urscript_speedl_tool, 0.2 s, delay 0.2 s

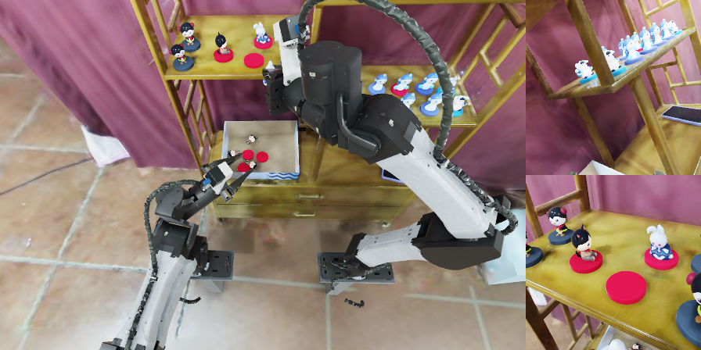R 10 341 437, -47 21 86, 88 6 47, 20. L -57 551 371, 80 -16 58, 59 37 -72, 42. Camera 839, -2 85 52, 100 2 0

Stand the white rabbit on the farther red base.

speedl(in_tool([0.030, 0.014, 0.021, -0.02, 0.04, -0.11]), a=5) # right
rq_move(209) # right
speedl(in_tool([0.000, 0.000, 0.000, 0.00, 0.00, 0.00]), a=5) # left
rq_move(139) # left
